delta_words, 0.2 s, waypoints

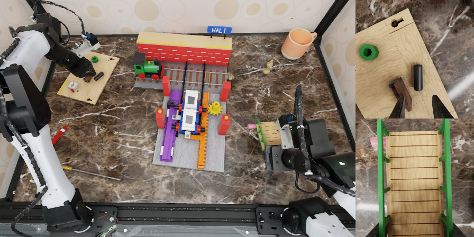R 280 632 182, -4 93 38, 100 2 6, 67. L -351 634 511, 23 94 26, 75 0 -66, 34. Camera 702, -2 90 44, 100 3 0

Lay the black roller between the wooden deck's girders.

R right 2 up 5 away 6 tipaway 2 close 40 L right 3 down 2 tipnear 1 tipleft 1 close 1
